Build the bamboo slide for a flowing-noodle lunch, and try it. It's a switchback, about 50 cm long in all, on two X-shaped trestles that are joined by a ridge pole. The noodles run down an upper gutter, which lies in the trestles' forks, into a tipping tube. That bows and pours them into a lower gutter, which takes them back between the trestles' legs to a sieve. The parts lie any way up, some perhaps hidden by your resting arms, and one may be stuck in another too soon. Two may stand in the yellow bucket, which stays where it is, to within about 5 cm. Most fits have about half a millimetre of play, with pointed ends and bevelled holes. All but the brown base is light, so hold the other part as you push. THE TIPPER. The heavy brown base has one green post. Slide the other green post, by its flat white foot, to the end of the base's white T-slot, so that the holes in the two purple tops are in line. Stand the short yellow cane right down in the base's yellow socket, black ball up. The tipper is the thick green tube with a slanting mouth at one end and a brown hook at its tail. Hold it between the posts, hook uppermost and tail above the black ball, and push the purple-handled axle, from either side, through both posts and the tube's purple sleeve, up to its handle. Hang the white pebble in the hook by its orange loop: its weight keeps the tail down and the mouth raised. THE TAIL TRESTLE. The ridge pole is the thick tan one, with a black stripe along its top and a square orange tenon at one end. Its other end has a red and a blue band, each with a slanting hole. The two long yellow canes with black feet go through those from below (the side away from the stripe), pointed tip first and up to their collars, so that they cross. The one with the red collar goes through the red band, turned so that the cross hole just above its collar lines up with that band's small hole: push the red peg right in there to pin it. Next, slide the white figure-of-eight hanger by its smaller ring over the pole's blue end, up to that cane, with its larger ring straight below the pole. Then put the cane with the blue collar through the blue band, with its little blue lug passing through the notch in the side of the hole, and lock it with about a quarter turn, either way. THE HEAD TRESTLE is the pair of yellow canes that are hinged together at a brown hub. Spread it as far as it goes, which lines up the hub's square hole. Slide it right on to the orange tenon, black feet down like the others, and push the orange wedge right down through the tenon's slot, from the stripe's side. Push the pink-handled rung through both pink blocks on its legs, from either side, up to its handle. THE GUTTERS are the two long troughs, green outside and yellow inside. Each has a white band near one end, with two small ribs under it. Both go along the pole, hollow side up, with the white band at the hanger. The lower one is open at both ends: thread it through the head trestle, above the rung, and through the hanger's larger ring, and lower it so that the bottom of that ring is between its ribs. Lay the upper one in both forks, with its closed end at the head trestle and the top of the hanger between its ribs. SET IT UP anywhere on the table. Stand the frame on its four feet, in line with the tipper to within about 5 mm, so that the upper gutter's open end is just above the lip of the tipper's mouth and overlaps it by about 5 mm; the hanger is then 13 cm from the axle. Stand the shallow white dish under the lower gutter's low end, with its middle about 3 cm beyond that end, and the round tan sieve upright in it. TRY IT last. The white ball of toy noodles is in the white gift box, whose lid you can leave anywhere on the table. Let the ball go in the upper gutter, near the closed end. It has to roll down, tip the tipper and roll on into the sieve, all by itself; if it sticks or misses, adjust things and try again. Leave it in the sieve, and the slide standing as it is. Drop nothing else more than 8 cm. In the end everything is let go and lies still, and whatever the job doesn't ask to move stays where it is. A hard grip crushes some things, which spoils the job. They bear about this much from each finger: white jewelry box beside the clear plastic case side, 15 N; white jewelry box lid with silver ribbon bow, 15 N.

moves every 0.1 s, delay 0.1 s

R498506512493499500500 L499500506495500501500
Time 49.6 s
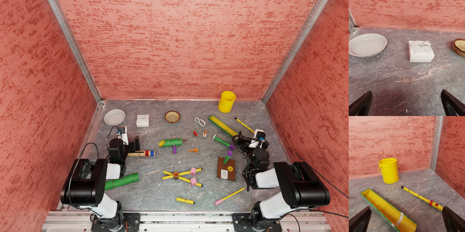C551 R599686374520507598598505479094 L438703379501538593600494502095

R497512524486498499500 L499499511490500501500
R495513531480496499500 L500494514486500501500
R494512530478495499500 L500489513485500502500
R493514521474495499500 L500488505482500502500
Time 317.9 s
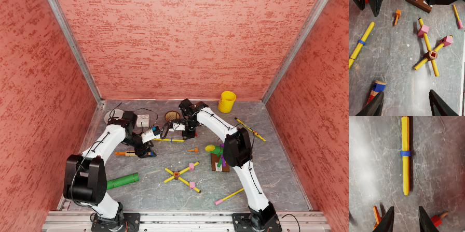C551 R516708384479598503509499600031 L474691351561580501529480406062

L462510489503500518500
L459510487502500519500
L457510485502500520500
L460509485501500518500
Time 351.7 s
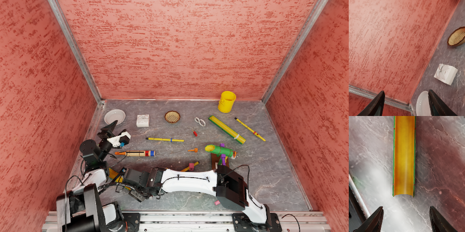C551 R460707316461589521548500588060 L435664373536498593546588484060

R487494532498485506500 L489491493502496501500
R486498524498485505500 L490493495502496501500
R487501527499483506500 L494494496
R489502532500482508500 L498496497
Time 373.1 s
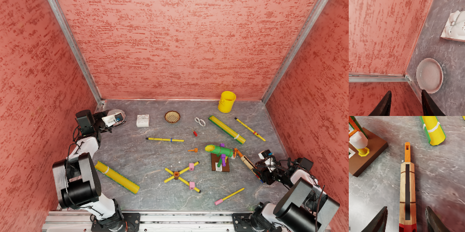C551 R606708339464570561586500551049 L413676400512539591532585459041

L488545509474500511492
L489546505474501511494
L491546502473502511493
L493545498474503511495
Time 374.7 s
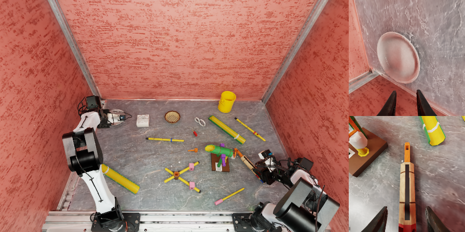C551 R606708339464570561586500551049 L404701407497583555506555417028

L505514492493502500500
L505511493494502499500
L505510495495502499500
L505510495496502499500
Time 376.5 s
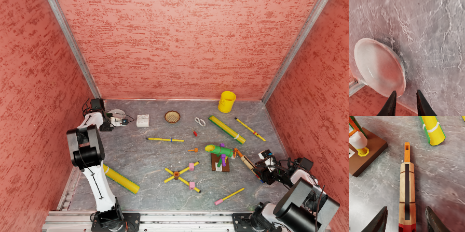C551 R606708339464570561586500551049 L405711407498588547504547412028

L498507510503500500500
L498504510503499500500
L498504511503499500500
L498506510
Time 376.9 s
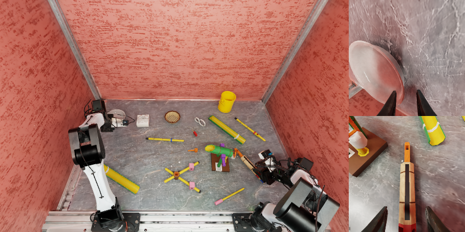C551 R606708339464571561586500551049 L405715408498588547503547412028

L498506511503499500500
L498505511503499500500
L498501511504499500500
L499499510503499500500
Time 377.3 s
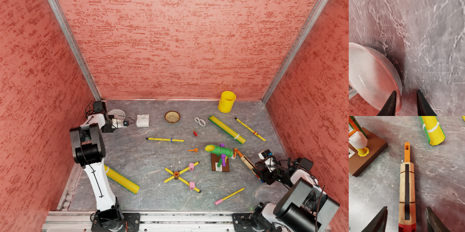C551 R606708339464571561586500551049 L405718409498588547503547412028

L499497509503499500500
L499496508503499500481
L499497506503499500481
L499498506503499500490
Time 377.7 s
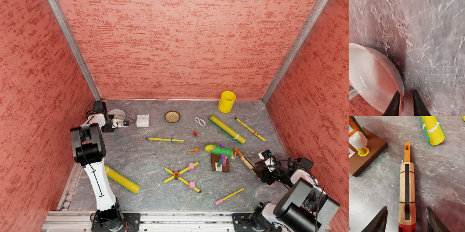C551 R606708339464571561586500551049 L405718410498588548503548413009

L499499504
L499500503
hold
hold
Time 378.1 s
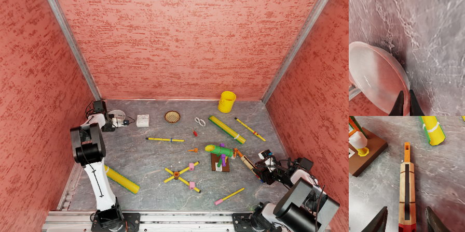C551 R606708339464571561586500551049 L404717411498587549504549413009

hold
hold
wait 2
L500499500500500500491
L500499500500500500491
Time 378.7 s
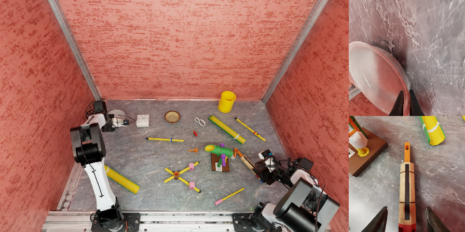C551 R606708339464571561586500551049 L404718411498587549504550413007

hold
hold
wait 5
L501484498
L501470495
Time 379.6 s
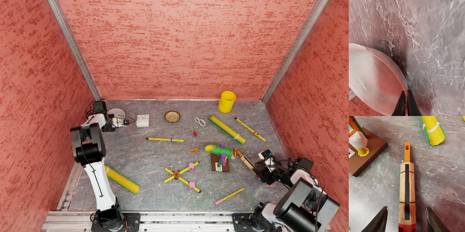C551 R606708339464571561586500551049 L404718411498587549504549413004

L503458483
L505449472
L512447464502501501496
L518455460502502500496
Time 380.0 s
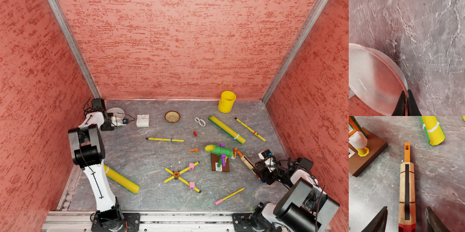C551 R606708339464571561586500551049 L406710407498588548504548413004

L520470463500503500496
L528483464498505500496
L533488465497506500496
L534488466498507500496
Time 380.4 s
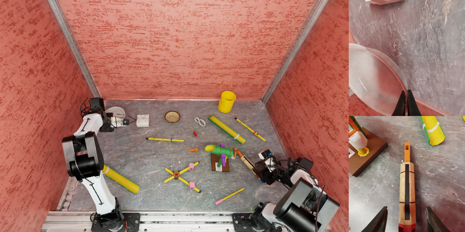C551 R606708339464571561586500551049 L412700397499587549502549413004

L533485467499507500496
L532485467500507500496
L533488467500507500496
L534491464499507500496
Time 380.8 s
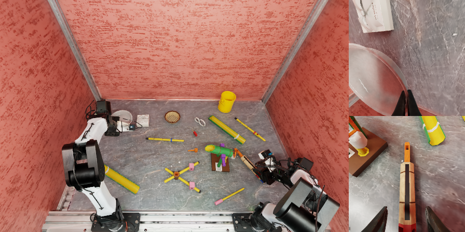C551 R606708339464571561586500551049 L423697389503588547495548412004

L533494463498507500496
L531495462498507501496
L528497460498507501496
L526499458498507501496
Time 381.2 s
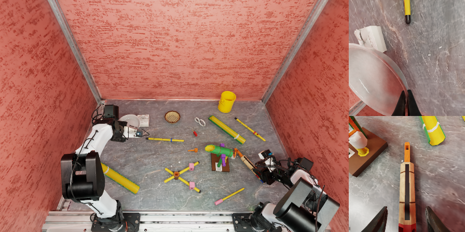C551 R606708339464571561586500551049 L437695378509589545485546413004

L524500458498506501496
L523504458498507501496
L523507459498507502496
L520510461498507502496
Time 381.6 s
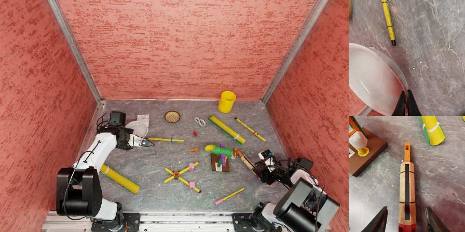C551 R606708339464571561586500551049 L445695368513589543478545414004

L519516464498507502496
L519521467498507502496
L518523471499507502496
L518525477500507502496
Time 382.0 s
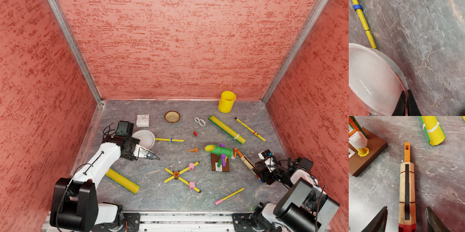C551 R606708339464571561586500551049 L453700357516591538468541415004

L515524483502506501496
L512521488503504501496
L509519491503503501496
L507516494504502501496
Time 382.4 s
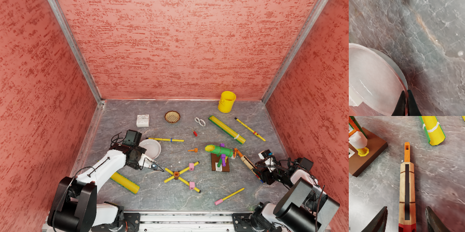C551 R606708339464571561586500551049 L460708350519592534461538416004

L504515495504502501496
L502513496
L499512497
L498512499
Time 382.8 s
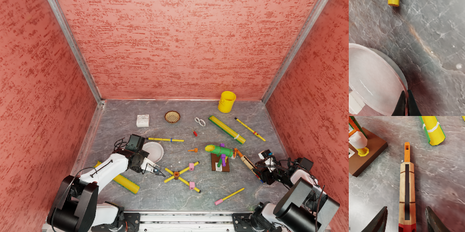C551 R606708339464571561586500551049 L462712349520592535458540419004

L497514498
L497515497
L497515497
L497513497
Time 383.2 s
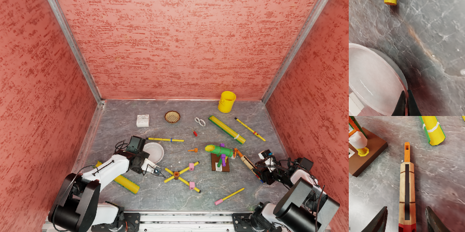C551 R606708339464571561586500551049 L463715349520591536458541419004

L496510497
L496507497
L496506497
L496506496
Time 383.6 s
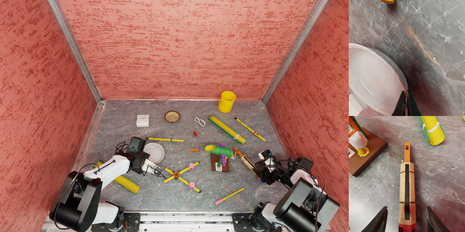C551 R606708339464571561586500551049 L463716349520591537458542419004

L496506495
L496505495
L498502498
hold
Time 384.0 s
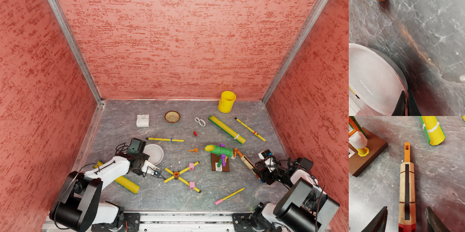C551 R606708339464571561586500551049 L462718348519591536458541419004

hold
hold
L500500499499501500522
L500500499499501500522
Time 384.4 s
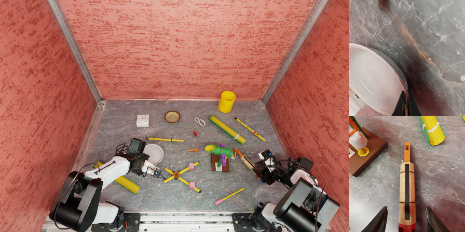C551 R606708339464571561586500551049 L462718348518591537458541419007

L500500499499501500517
hold
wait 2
L497489496
L495478492500500499500
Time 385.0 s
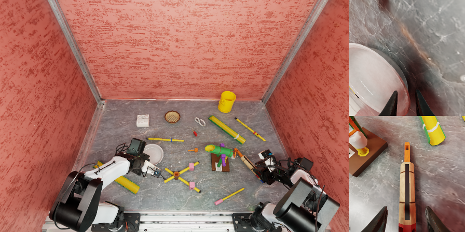C551 R606708339464571561586500551049 L462718348518591536458540419025

L494468490
L494463490
L496476491
L497490492497500500500
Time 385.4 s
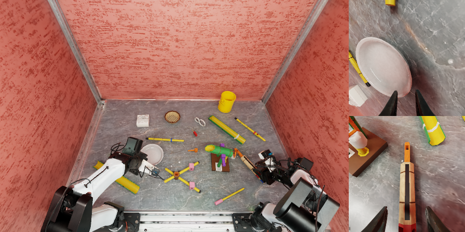C551 R606708339464571561586500551049 L460708346519590539458544420025

L498499494496500501500
L499499497
L500498500
L500497502
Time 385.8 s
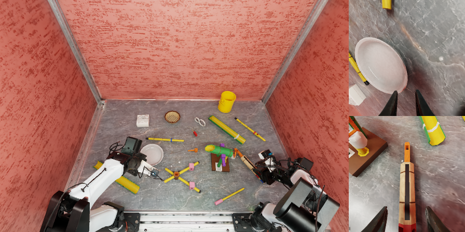C551 R606708339464571561586500551049 L460708344519591536458541419025

L500497502
L500499502
hold
hold
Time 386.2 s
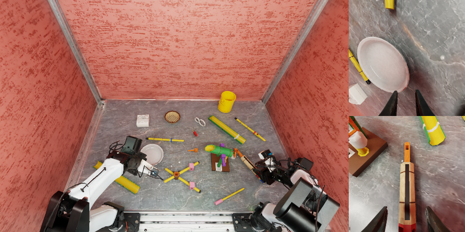C551 R606708339464571561586500551049 L460707344519591537458541419025

hold
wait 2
L504487508500498499500
L508474516500496498500
L513469526500494497500
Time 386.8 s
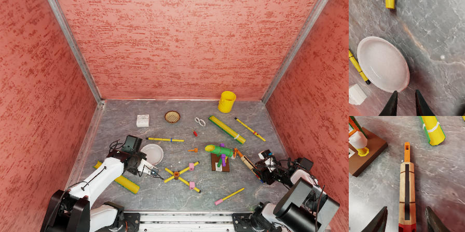C551 R606708339464571561586500551049 L460705346519591536458541419025

L515473530499491497500
L513484525497490498500
L514490526496489498500
L514490528497488498500
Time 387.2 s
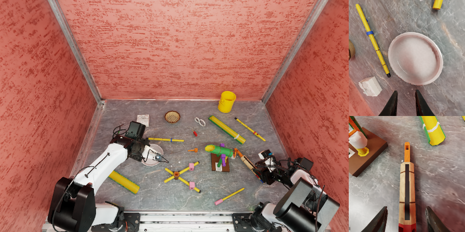C551 R606708339464571561586500551049 L465695358520590538467543416025

L516489533498487497500
L510493522499490499500
L511495522499489499500
L513497525498488499500
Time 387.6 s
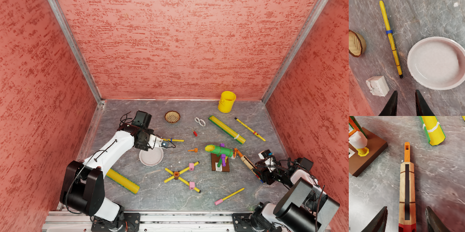C551 R606708339464571561586500551049 L470692367519590539475543413025

L518495534498487498500
L513497525499490498500
L513500523499489498500
L515501525499488498500
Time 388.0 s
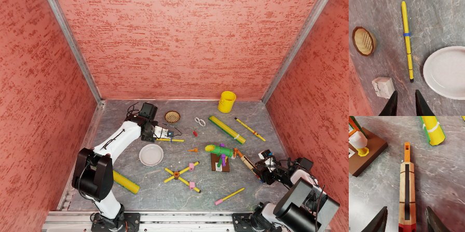C551 R606708339464571561586500551049 L475690377519590540484543411025

L521501534499487498500
L523505537500486497500
L523508535499486497500
L522510533499485497500
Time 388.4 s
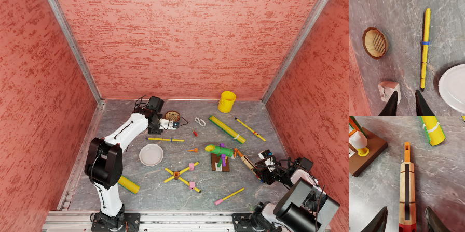C551 R606708339464571561586500551049 L481690388518589542495543410025

L523514533499485497500
L524517531499485497500
L522519529499486497500
L516516520499488498500
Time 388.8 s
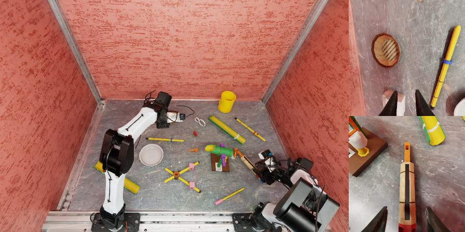C551 R606708339464571561586500551049 L489694400517589543508542410025

L513515515500489498500
L511514512500491499500
L512513513501492499500
L512513512501493499500
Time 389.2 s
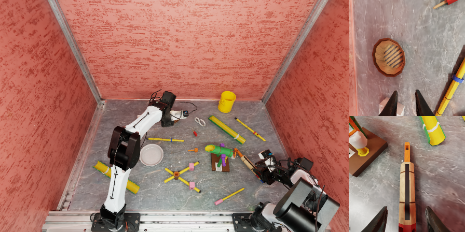C551 R606708339464571561586500551049 L493698405516589544518541411025

L510513510501493499500
L509510510501494500500
L509508510502495500500
L509508509502495500500
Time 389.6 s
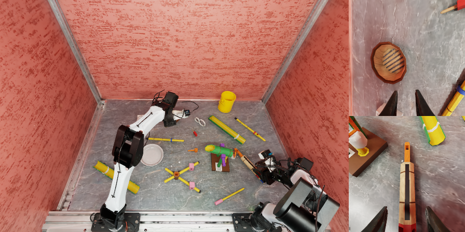C551 R606708339464571561586500551049 L495701407515589544522540411025

L508509507501495500500
L508510508501495500500
L506508506501496500500
L504507503501497501500
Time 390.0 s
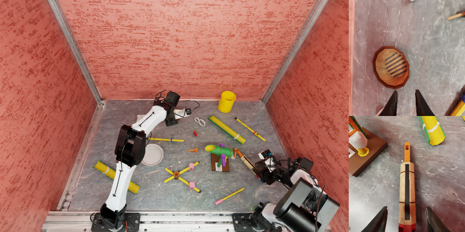C551 R606708339464571561586500551049 L497703410515588544525540412025

L503505502
L503505502
L503505502
L504505501
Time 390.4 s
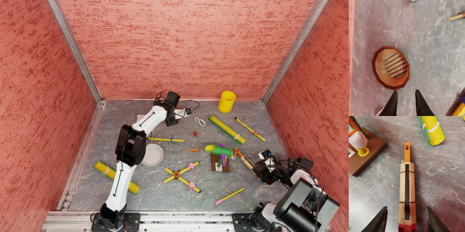C551 R606708339464571561586500551049 L497703410515588545526540412025

L503504501
L502503502
L501501502
L499501502
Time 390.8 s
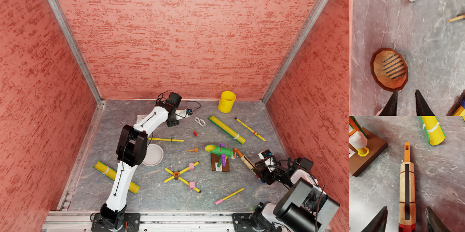C551 R606708339464571561586500551049 L498704409514588545526541412025

hold
hold
hold
hold
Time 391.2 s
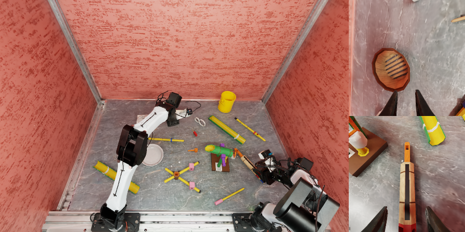C551 R606708339464571561586500551049 L498704410513588546526542413025

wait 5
L500510503
L500519508
L500518507
L502520507
L502515509
L502512510
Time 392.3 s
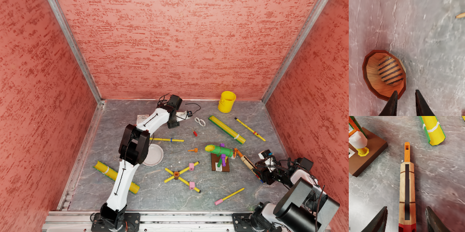C551 R606708339464571561586500551049 L498710411512589545526540412025

L502508509
L501505508
L501503509
L502503509
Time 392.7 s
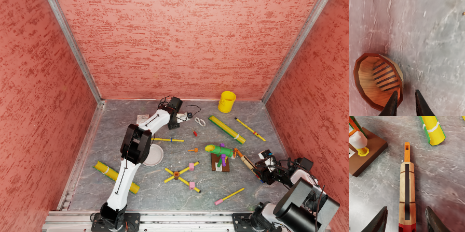C551 R606708339464571561586500551049 L499715412512589544526540412025

L501504509
L501504510
L502502510
L502499509
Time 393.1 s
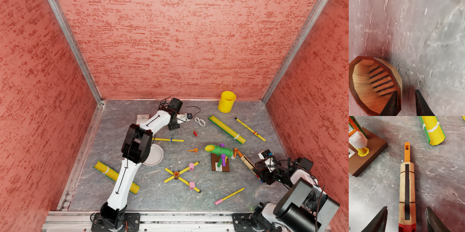C551 R606708339464571561586500551049 L499717413512589544526540412025

L501498507
L501496507
L501495506501501499484
L500495506501501499484
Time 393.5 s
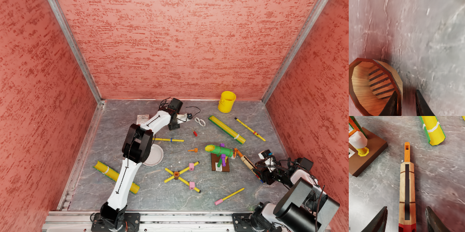C551 R606708339464571561586500551049 L499718414512589545526540412022

L500495505501501499491
L499498502
hold
hold
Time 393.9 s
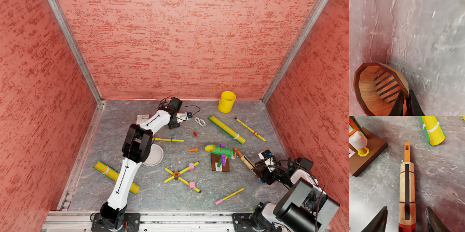C551 R606708339464571561586500551049 L499717415513588546526541413009

hold
hold
hold
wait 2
L500500500500500500491
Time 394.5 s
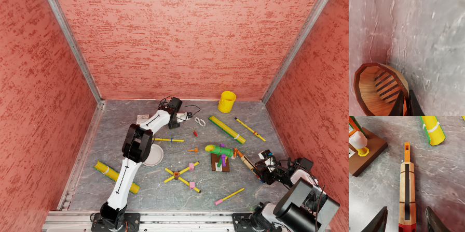C551 R606708339464571561586500551049 L500717415514588545526541413009

L500500500500500500491
L500500500500500500495
hold
hold
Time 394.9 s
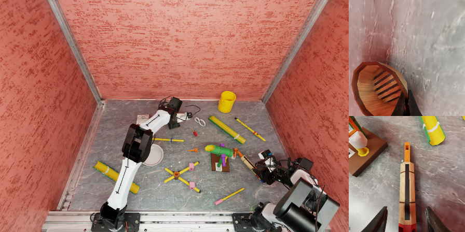C551 R606708339464571561586500551049 L500717415514588545526541413005

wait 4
L501488498
L502477496500499500496
L502469489499496500496
L501463482498493500496
L498463470497487499496
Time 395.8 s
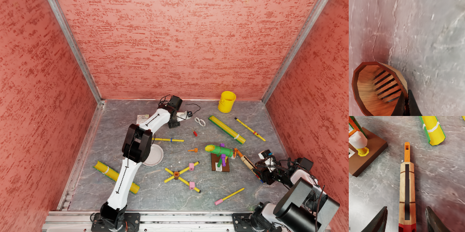C551 R606708339464571561586500551049 L499715414513589543527539412005

L498456461499483499496
L499456467501485498496
L497460465502483499496
L492469463501481499496
